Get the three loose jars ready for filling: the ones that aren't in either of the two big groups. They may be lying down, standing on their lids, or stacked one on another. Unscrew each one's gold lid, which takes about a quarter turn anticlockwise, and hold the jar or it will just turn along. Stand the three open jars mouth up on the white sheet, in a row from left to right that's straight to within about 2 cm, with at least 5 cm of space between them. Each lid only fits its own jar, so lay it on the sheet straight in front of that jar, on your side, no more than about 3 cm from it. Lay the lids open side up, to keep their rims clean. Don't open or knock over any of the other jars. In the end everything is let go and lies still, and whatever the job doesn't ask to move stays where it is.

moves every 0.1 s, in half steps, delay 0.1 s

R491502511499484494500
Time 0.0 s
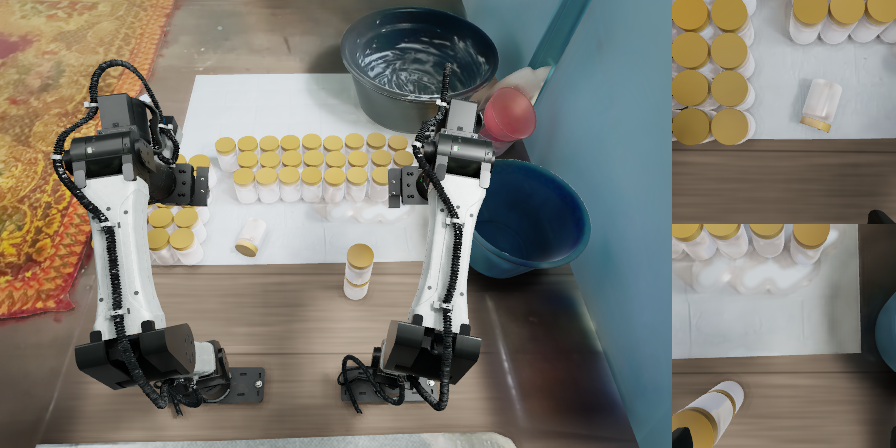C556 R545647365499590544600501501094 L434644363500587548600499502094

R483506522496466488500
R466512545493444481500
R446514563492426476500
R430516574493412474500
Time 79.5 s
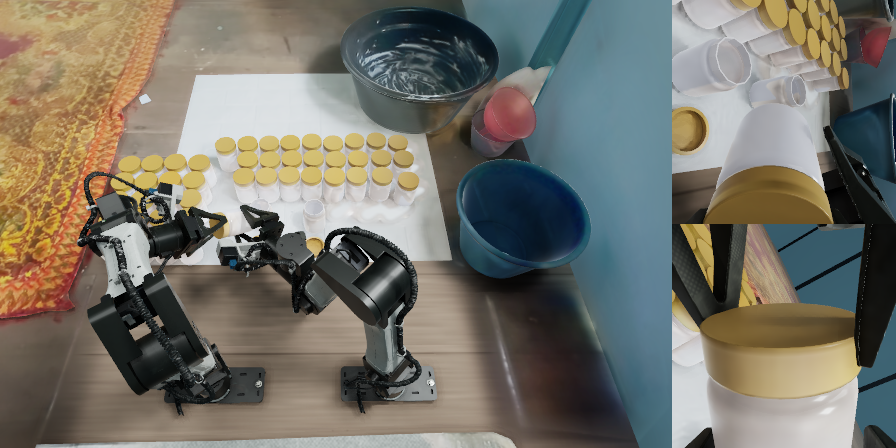C556 R452682373428503569532413537053 L444676366567546558556417500054

R502502501498500499460
R502502501498500499460
R502502501498500499460
L499502497475484479490
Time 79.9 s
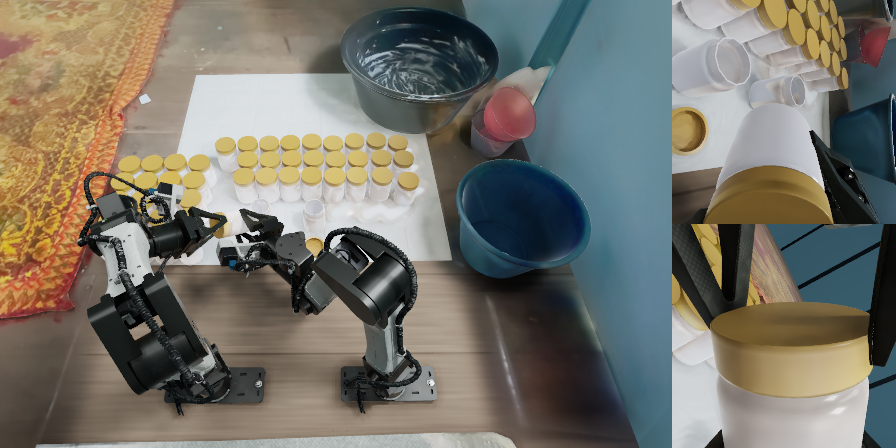C556 R452682373428503569531413537053 L444676366567546558556417500054

L499502497453468459490
L501500498433454442490
L502498497420446428490
R503496499 L502496497413440421490
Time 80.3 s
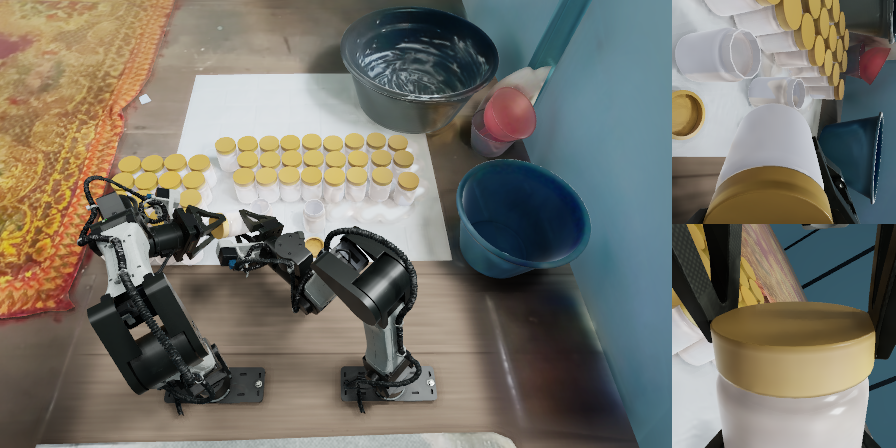C556 R451683373427505568531413539053 L443677366566548558539412527054

R503496499 L502496497408438418490
R503496499 L502496497405436416490
R501496498 L502496497403436414490
R501496498 L502496497405436416490
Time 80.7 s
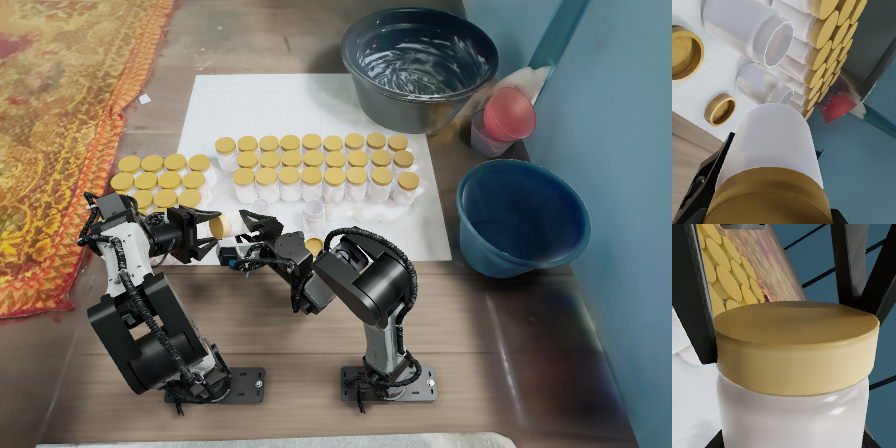C556 R451683373427505569531413539053 L443677366567548557494427568054

R501496498 L502494497406436417490
R501496498 L502494497411440420490
R499496497 L502494497415442425490
R499496497 L501494496426452434490
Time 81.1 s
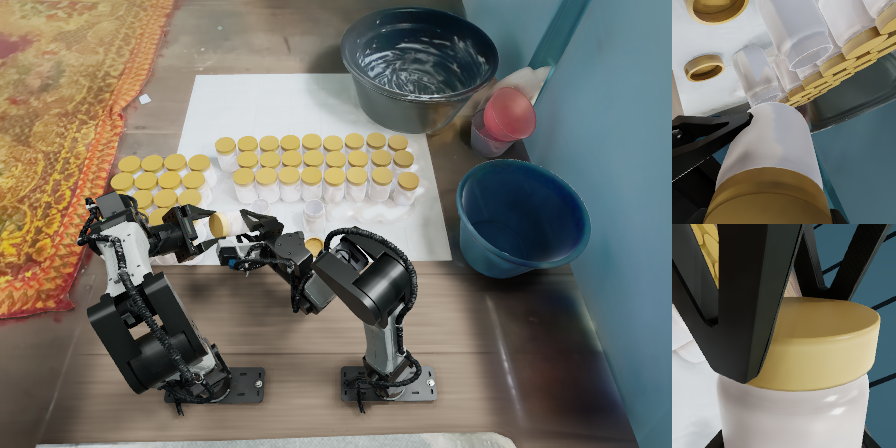C556 R452683373428505569531413538053 L443677366567548557453468582054

R499496497 L501496496438458442490
R499496497 L504496491454472458490
R498496496 L507496486469484470490
R498496496 L500490478480492480490
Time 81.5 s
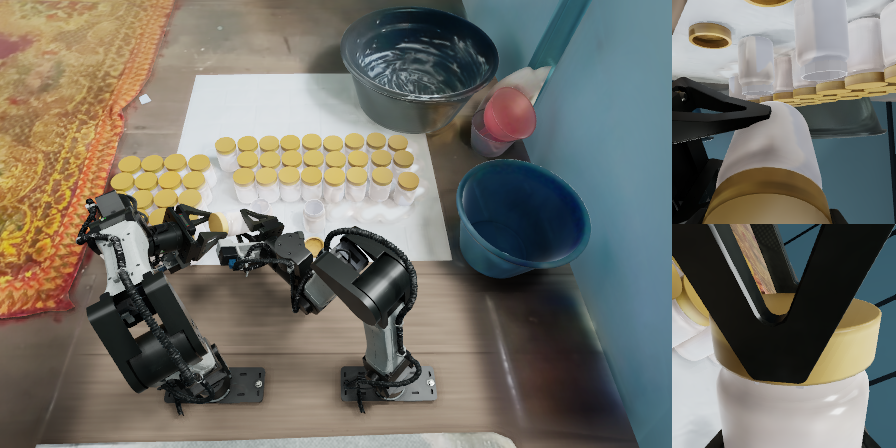C556 R452683374429505570531413538053 L443677366567548556437497578054

R498496496 L496486473485496483490
R499496497 L489484469488496485490
R499496497 L487482470493498488490
R499492497 L488486471493498488490
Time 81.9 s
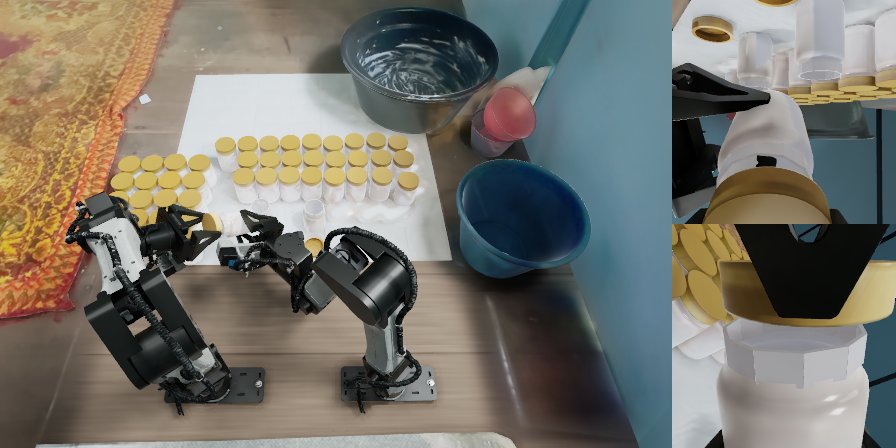C556 R452684373428506569530413538053 L440675364566548557435500576054

R499490497 L489486476495500489490
R500490500 L499490480495500489490
R500490500 L507494483495500489490
R500490500 L513498484493500488490
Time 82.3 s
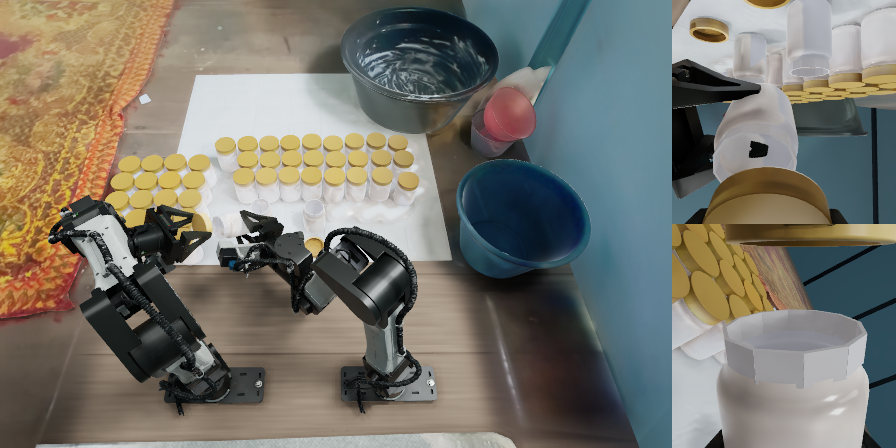C556 R452684373428506569530413539053 L436673362566549558434499575054

R500490500 L513498487493500488490
R500492500 L513498487493500488490
R502494501 L512498489493500488490
R500494500 L509498489495500489490
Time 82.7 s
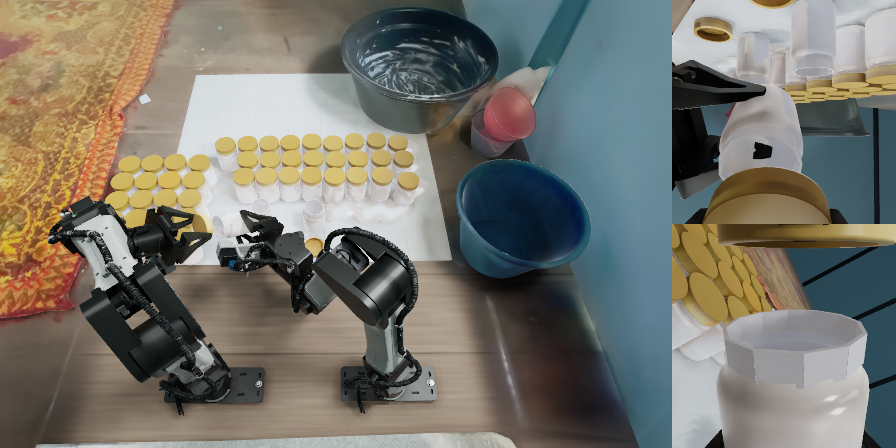C556 R452684373428506569530413538053 L437673362567548557435501576054

R500494500 L507500493496498492490
R500494500 L503502495497498493490
R502494501 L502504497
R502496501 L502504497
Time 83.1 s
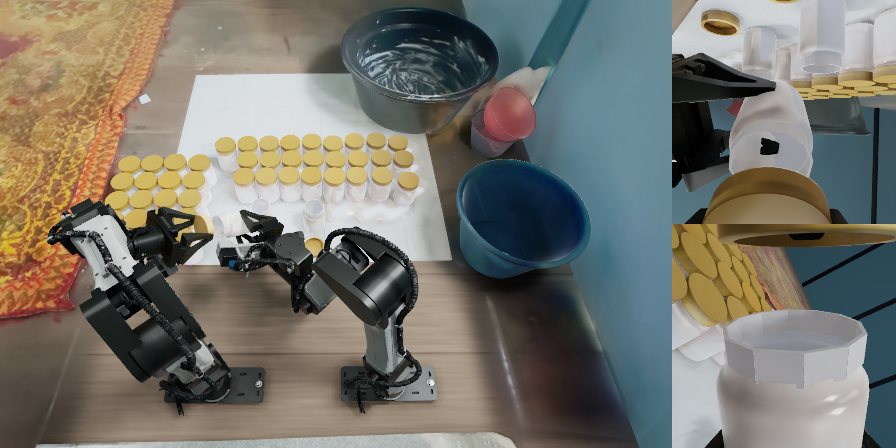C556 R452683373428505569530413538053 L438672361568547557434503575054

L501506498
L501506498
L501506498
L501506498
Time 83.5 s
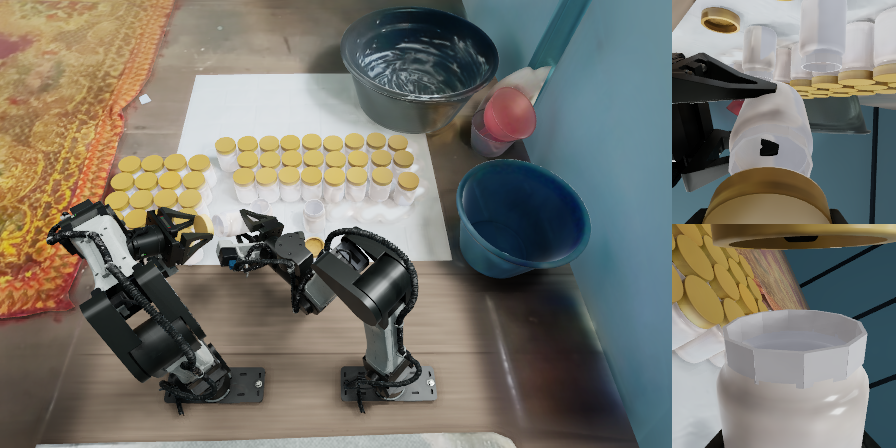C556 R452683373428504569531413538053 L438672361568546557434504575054

L501504498
hold
hold
hold
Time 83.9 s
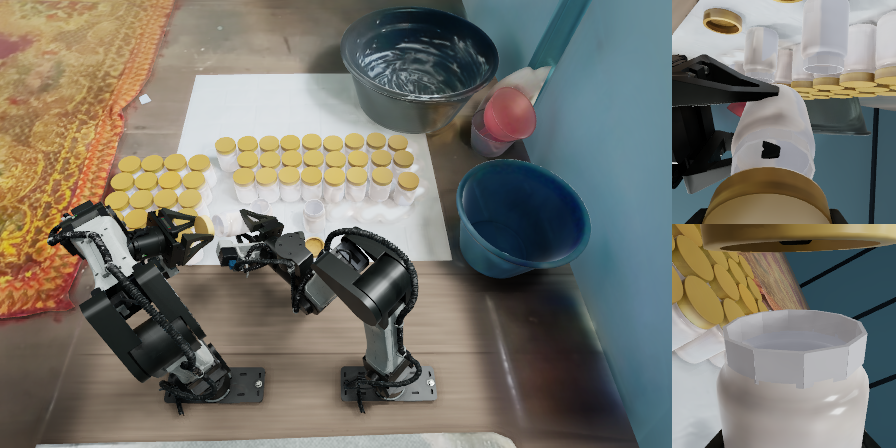C556 R452683373428504569531413538053 L438672360568546557434505575054

R512508493499492502490 L492498490501504506490
R524516485495482504490 L484494477505508511490
R568526499479480510490 L438488485518510531490
R600528516463482516490 L396480498535510552490
R629490530451488530490 L373484522549516575490
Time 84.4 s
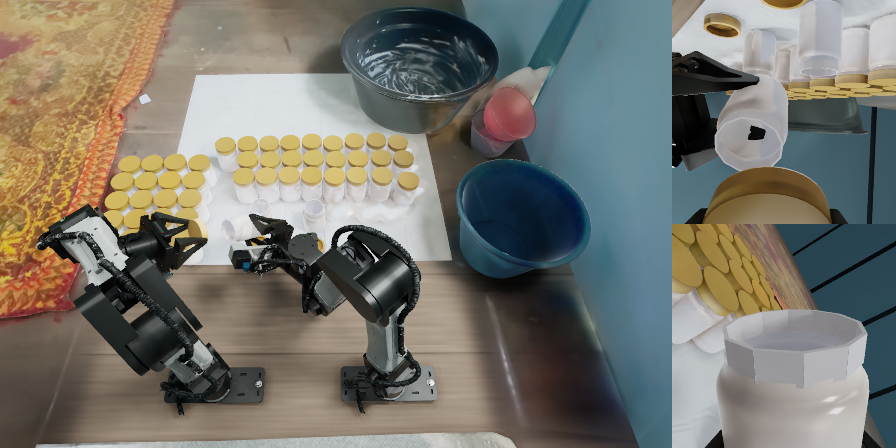C556 R462687374425508565532418547053 L430672359565547560433497574054

R638456531445488543490 L377496534555522587490
R644460528436492549490 L413504560559532592490
R650490527426496550490 L435504584567536595490
R643554527415500545490 L474498605573540593490
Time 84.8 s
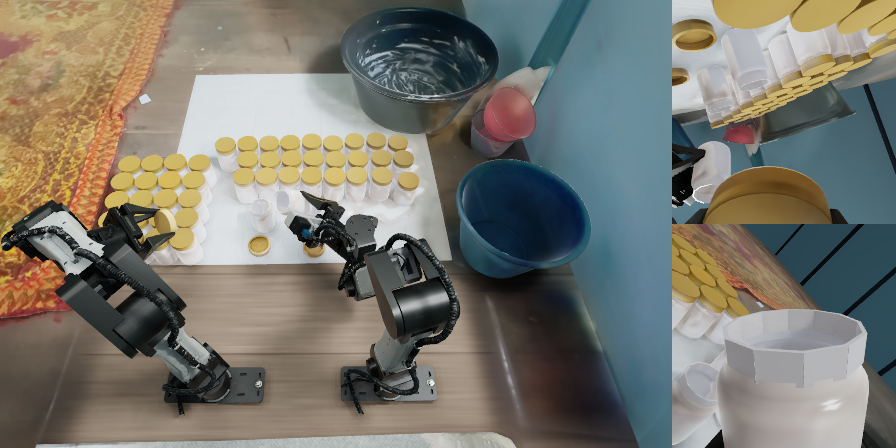C556 R491674383427500569553437556053 L415672365554549568447457573054

R636592530408504545490 L505492623578544592490
R623618535414510544490 L542494626580548586490
R617638544419514543490 L559490621583546581490
R590644550434512535490 L575482612588544577490
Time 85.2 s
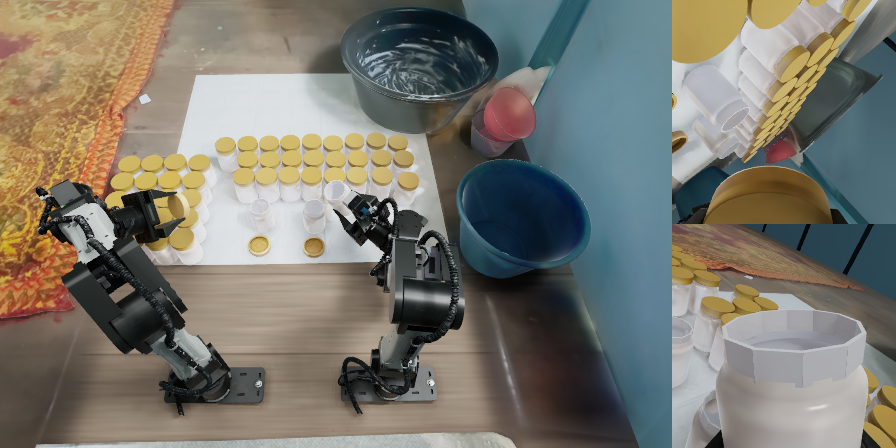C556 R515687389434511574570474566053 L424676381557546568483425564054

R566638549450510529490 L584476601592542575490
R532614543468502520490 L595470584597538571490
R512594537482498512490 L600464573601534569490
R502566530491498506490 L605460555604528564490
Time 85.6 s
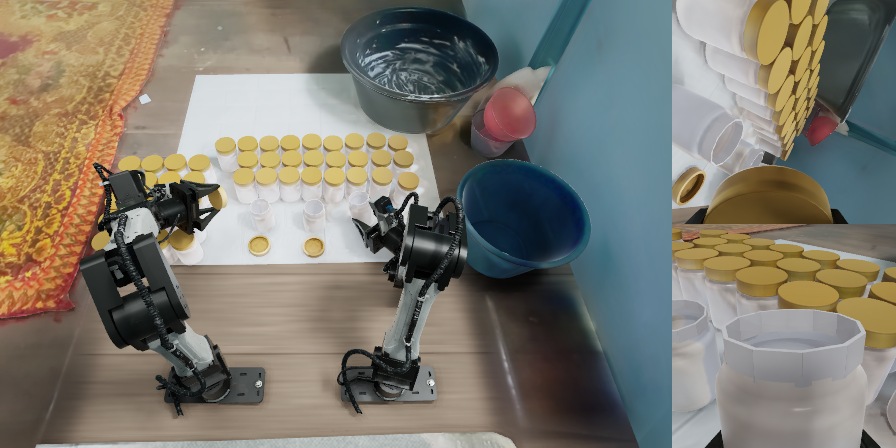C556 R523705395436519574575497566053 L441682389565539566511410543054

R501552524495498504490 L608452543606524558490
R497536515 L609450519604520549490
R498528511 L609446502601516543490
R498524506 L590444490592512535490
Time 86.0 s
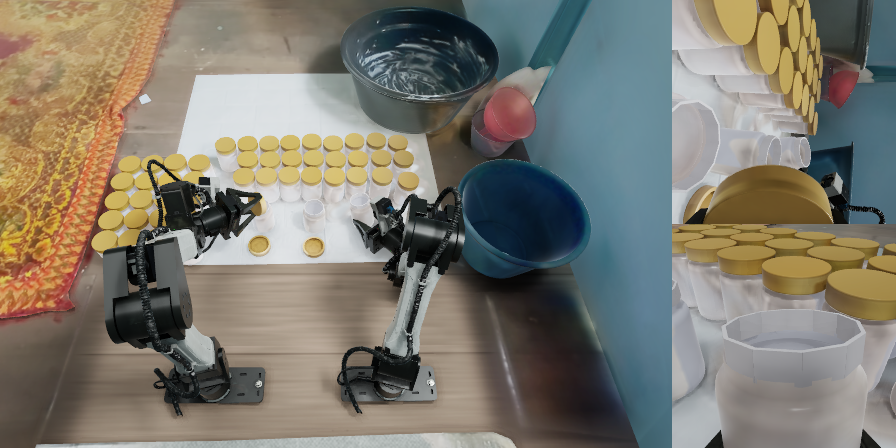C556 R523710398436519575576499565053 L465689387573530561533406506054

R499524504494498501490 L575440485583508526490
R499526504493498500490 L547436495573502520490
R498528503493496500490 L531436501562498515490
R496526502492496502490 L512432515554492512490
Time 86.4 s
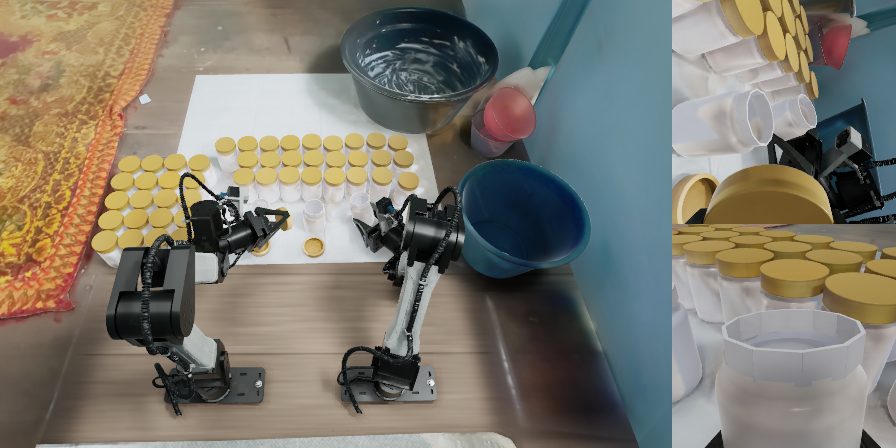C556 R524710399436518575576498565053 L477691380578523559538409485054

R497522498493498500490 L502434523547490509490
R496516495493498500490 L495436526542490509490
R498512496 L493440524538490508490
R498510496 L495444523536490507490
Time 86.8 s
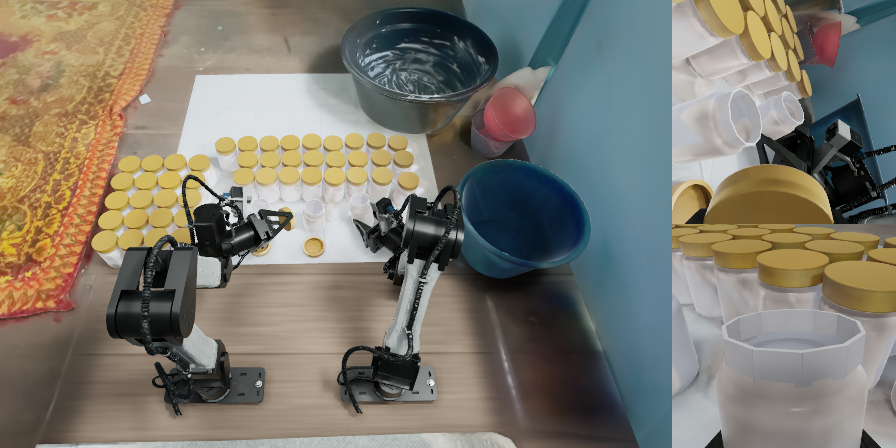C556 R523712399435519574575500566053 L478689380578521560539410480054

R499506497 L495444523533490508490
R499506497 L496450521532492507490
R499506497 L496460517524494504490
R499504497 L497474512518496502490
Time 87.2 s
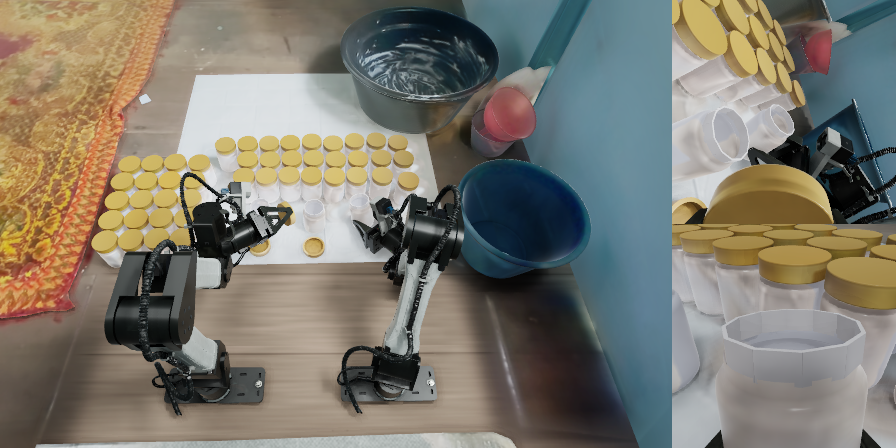C556 R523712399435520574575499566053 L477684382576516564542414472054

R499504497 L499484509509498501490
R499504497 L499490504
R499504497 L501496503
R499504497 L501496503
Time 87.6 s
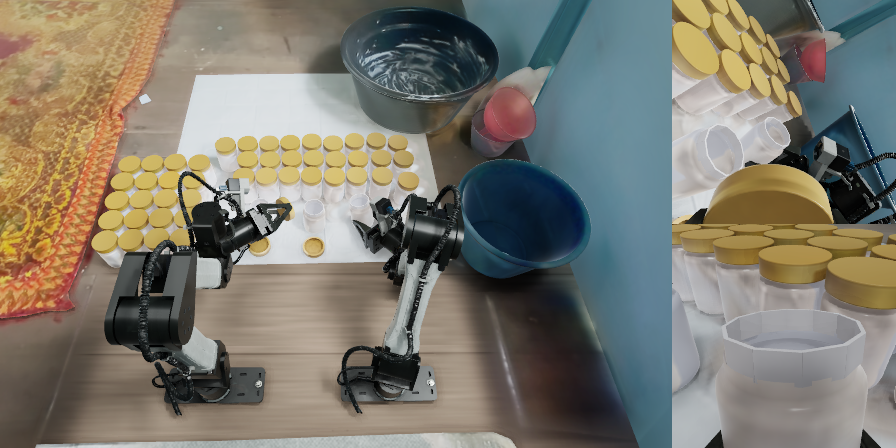C556 R523712399435520573575499566053 L477683383575514565543415469054

R499504497 L501496503
R499504497 L501496503
R499504497 L501496503
R499504497 L501496503
R499504497
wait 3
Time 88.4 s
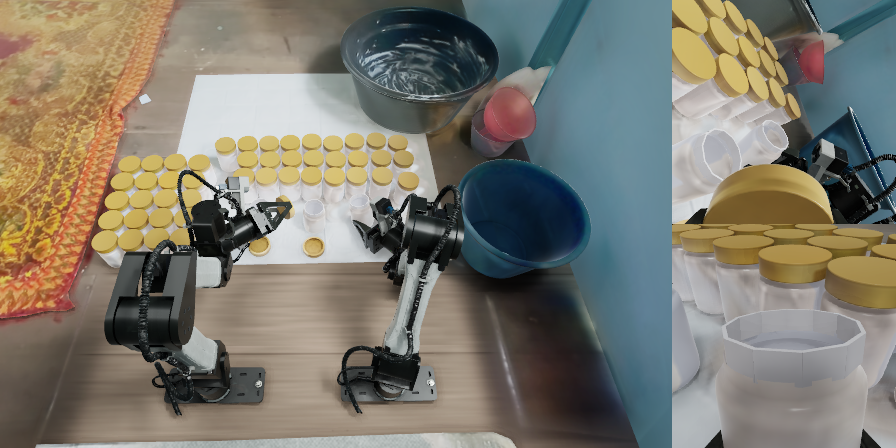C556 R523712399435520573575499566053 L477682384575514565543416468054

hold
hold
hold
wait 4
R501498488491500503533 L514490504513500502490
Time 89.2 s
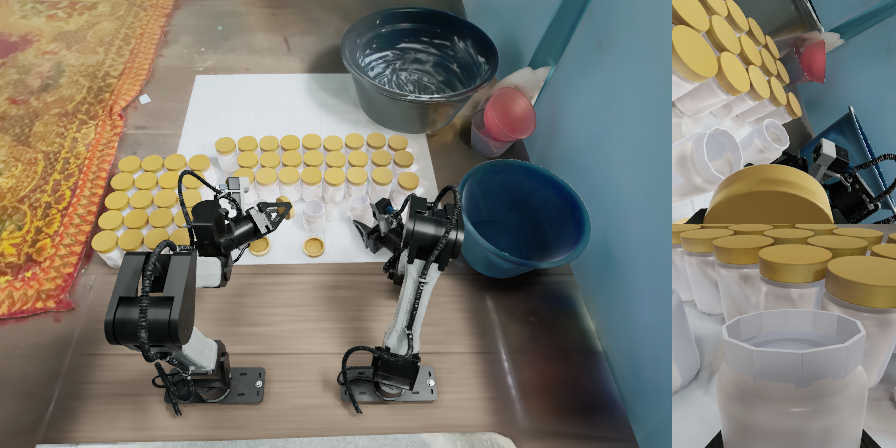C556 R523712399435520573575500566053 L477682383575514565543415469054

R500496481482498505533 L528478512526502505490
R507464476477498509529 L538480511526504505490
R515416484487500508500 L536490511523504505490
R519378489487504516500 L518500512515502503490
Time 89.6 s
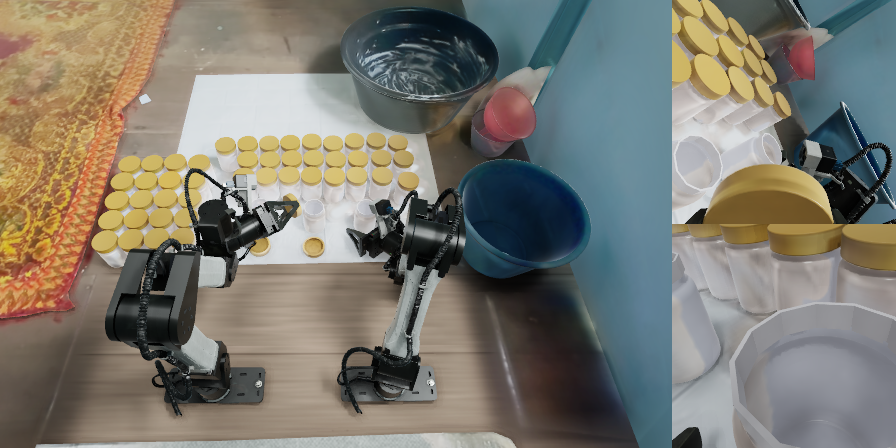C556 R523711394433527569574513566086 L483679383577510563543419460054

R514368486481506521500 L505502511511498502490
R495378478465508532500 L499502509509498501490
R482384476452508540500 L499502509508498503490
R467392474442510548500 L498504506506498502490
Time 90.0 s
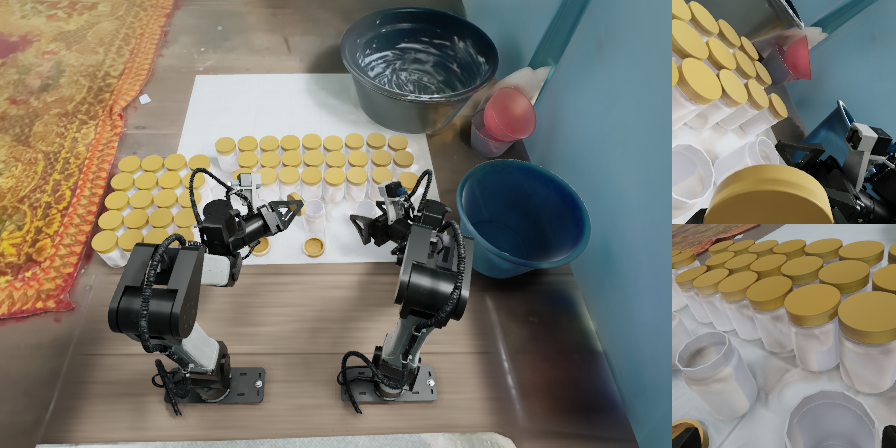C556 R523693391433528568574526562086 L484679384577508563543420458054

R455400470435510551500 L498506506
R440414463427510552500 L499506504
R440422463424510550500 L501504503
R445422471421510544500
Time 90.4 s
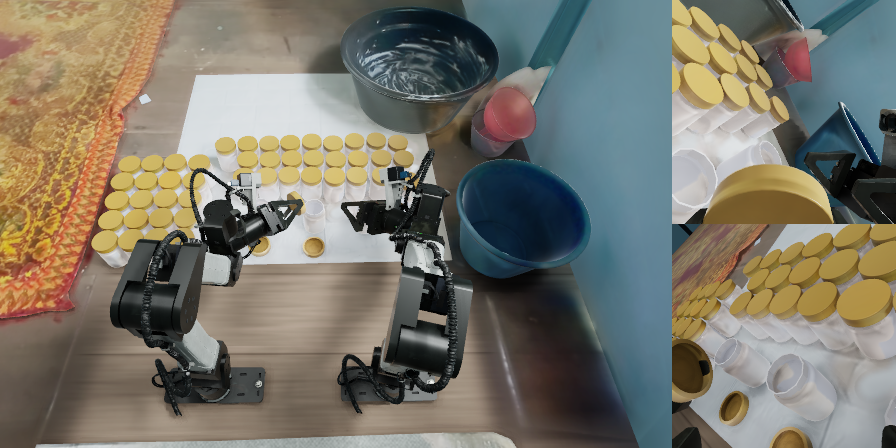C556 R514679383426534558563565542086 L484680385577507564544421457054

R448422480420508541500
R451420506425504534500
R453424524427500531500 L501504498
R458452553426496525500 L501504498
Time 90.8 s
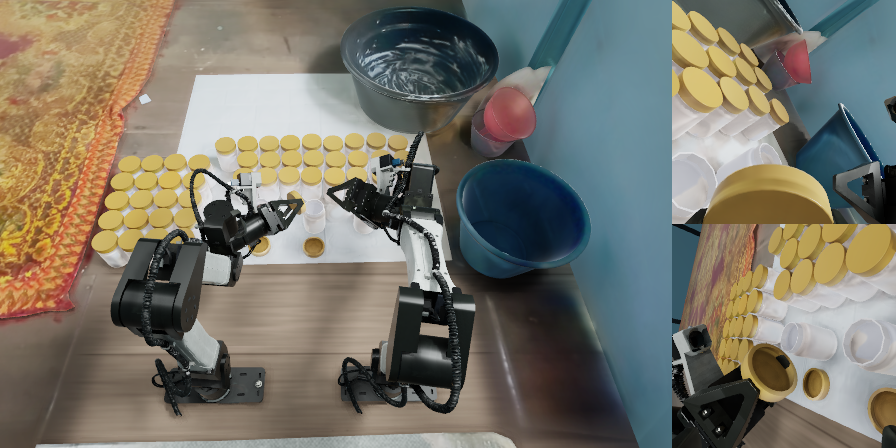C556 R506667381420540544549586511086 L484679385577507564544422456054

R461480570422494523500 L498504499
R460510557419496518500 L498504499
R459524537416496514500 L498504499
R458528501419500506500 L498504499
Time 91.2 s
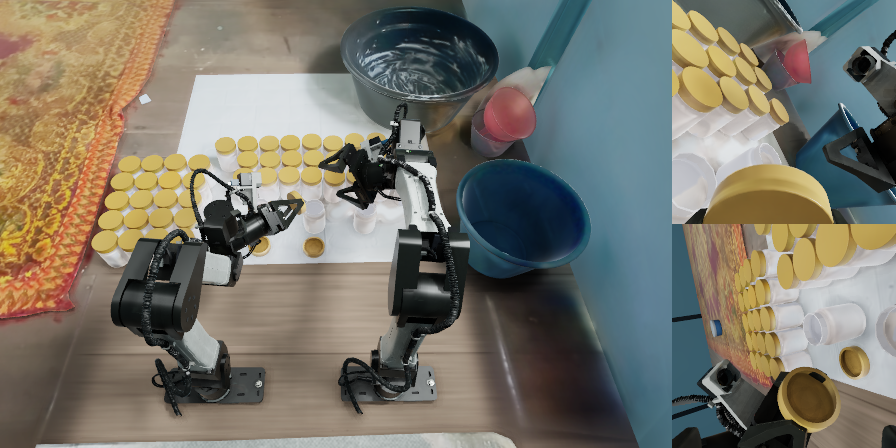C556 R500668391415548523542587474086 L484679385577507564544422456054

R462528482421500500500 L498504499
R469522467433502496500
R478520468442504493500
R487518477459504492500
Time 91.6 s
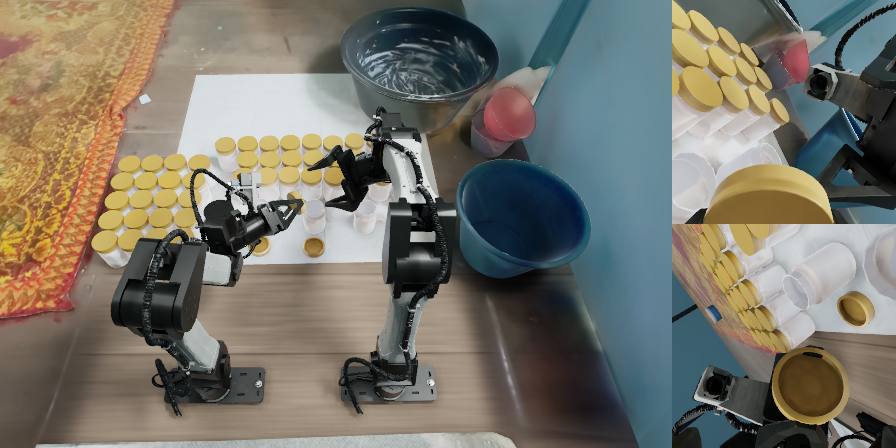C556 R495671388414551505542575448086 L484679385577507564544422456054

R493514488472504491500
R496510502486502493500
R498506513494502494500
R498506521 L501502498
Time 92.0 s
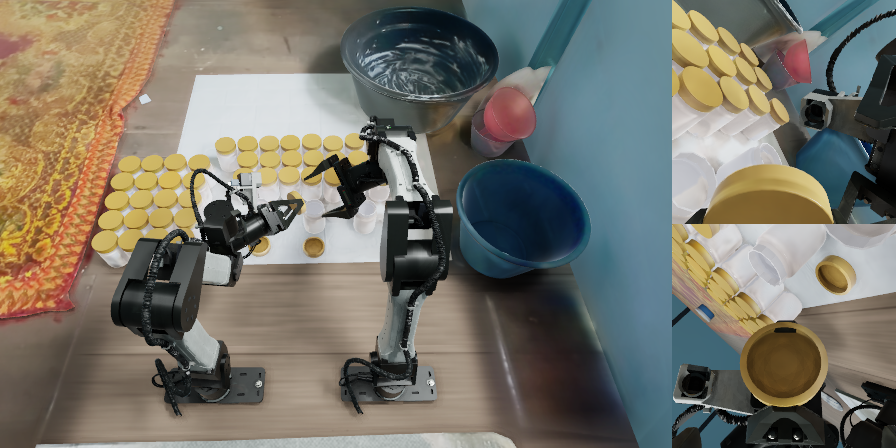C556 R494672383416553497542564435086 L484679385577507564544422456054

R497506522
R497506522505500496500
R497506522505500496500
R498504521507500497500
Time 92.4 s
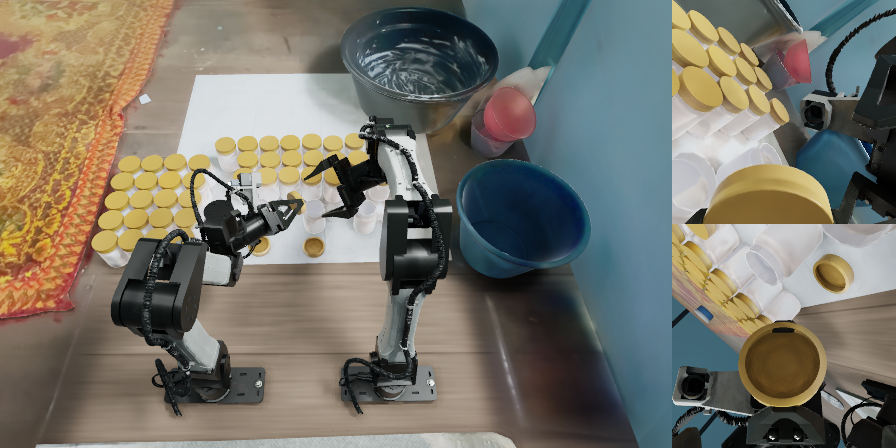C556 R493673383416554497543563435086 L484679385577507564544422456054

R499502516506500499500
R499500512
R501500510
R500500507
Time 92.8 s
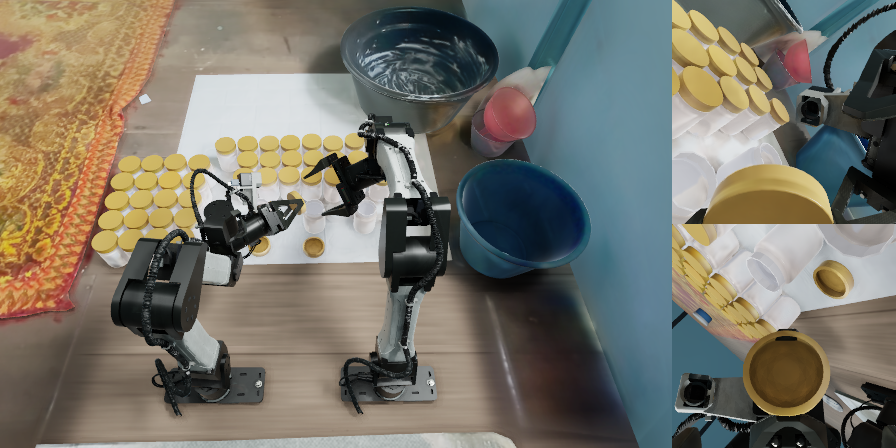C556 R493673384416555497543563435086 L484680385577507564544421456054

R500500507
R499500504
hold
hold
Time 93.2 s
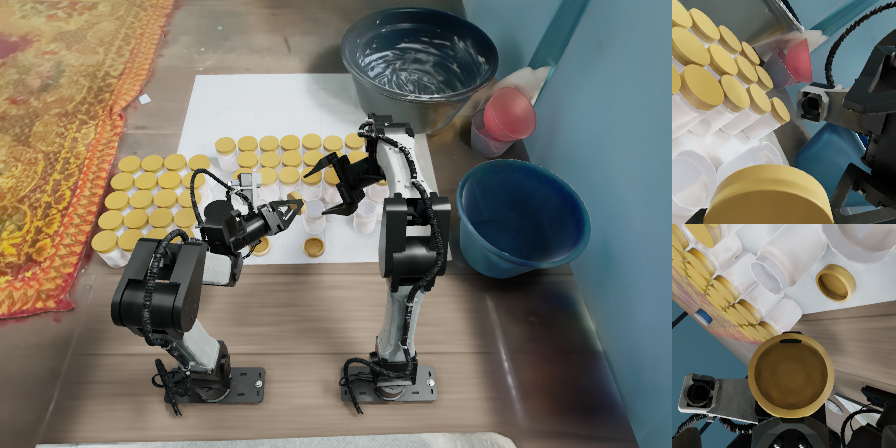C556 R493673385416555498543564436086 L484680385577507564544421457054

hold
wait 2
R493504507504502501500
R486510517508504503500
R472524513506502502500
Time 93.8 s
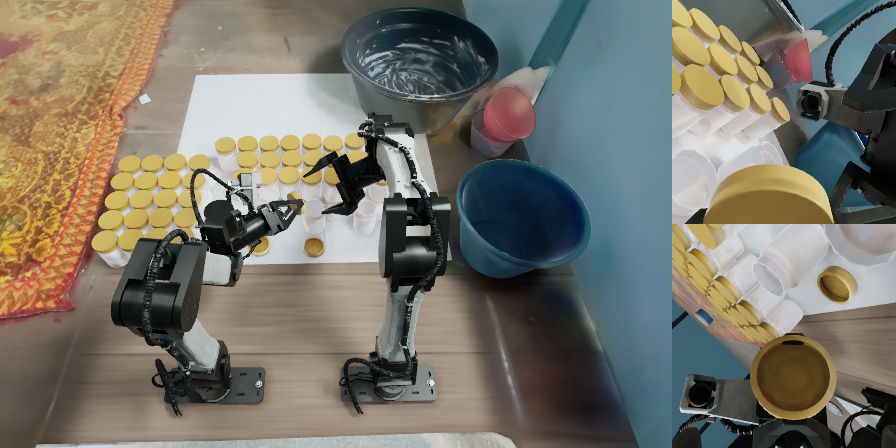C556 R493673387416555500543565438086 L484680385577507564544421457054

R463536502
R457538493498500503500
R458534491
R469520492499502502500
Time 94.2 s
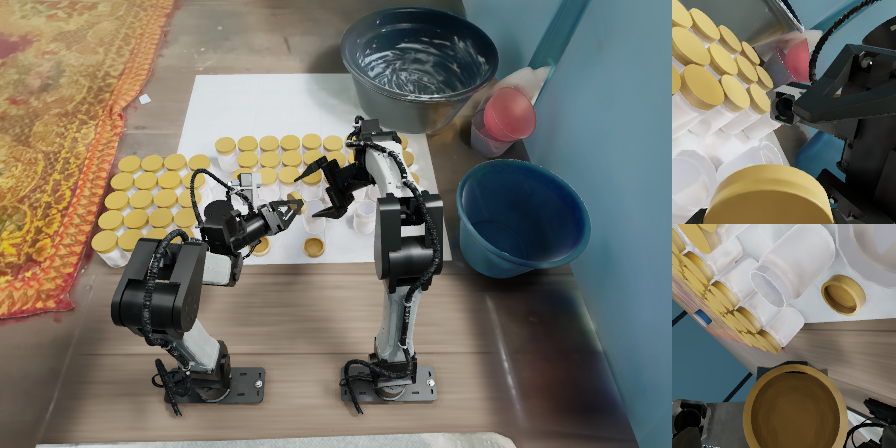C556 R486680386416554498543565437086 L484680385577507564544421457054

R478512493
R489502495
R496498495
R502494494
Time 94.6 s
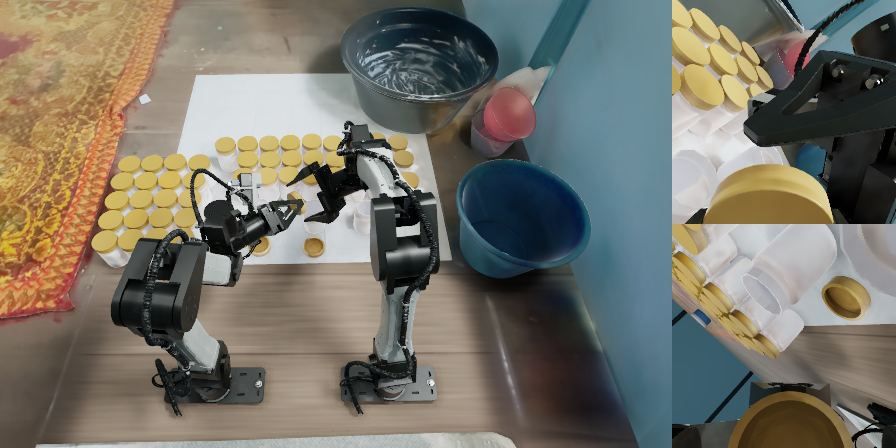C556 R483682386416554498543564437086 L484680385577507564544421457054

R503494492
R502494489
R502494489
R501490491
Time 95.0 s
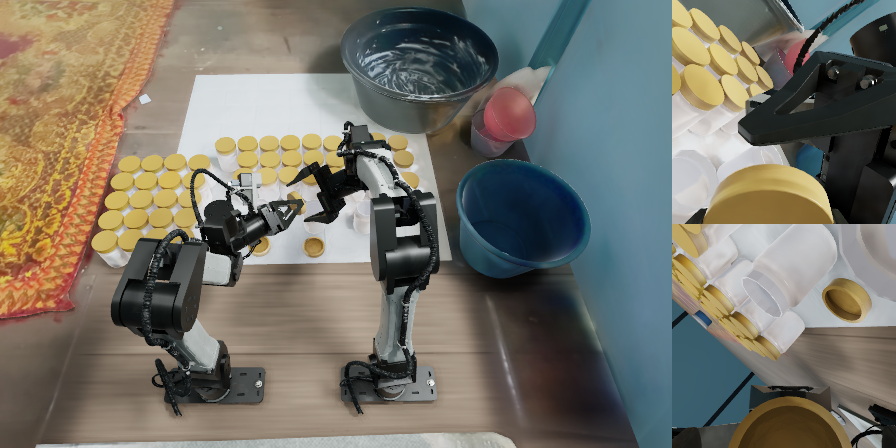C556 R483683386416554498543564436086 L484680385577507564544421457054

R501486496
R501486498504500501460
R501492498502500501460
R501500498498500499460
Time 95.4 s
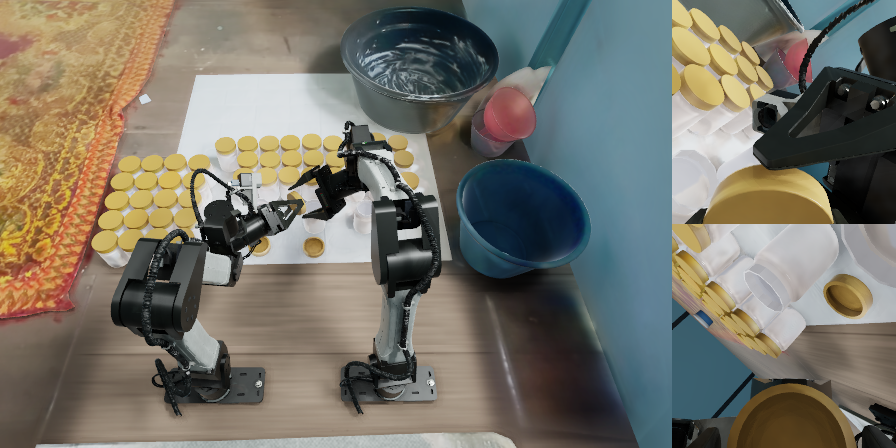C556 R483681385416554499542565437054 L484680385577507564544421457054

R500502500498500499460
R500502500498500499460
R501502498497500501460
R526512512504498491490 L479520484489498502519
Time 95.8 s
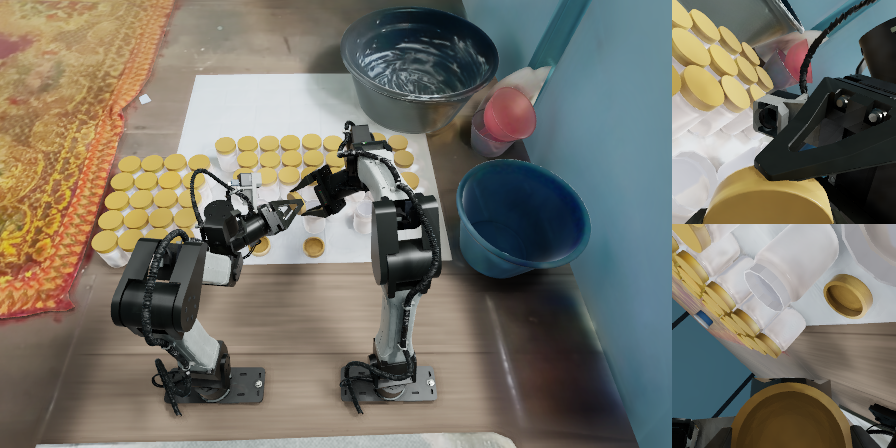C556 R483681385416554499542565437053 L484680385577507564544421457054

R551522524510496481490 L460538469480498506519
R579520518530496462490 L438542478472488513522
R603518508542496447490 L428534496472480520506
R616512481552496432490 L439524512469478530506
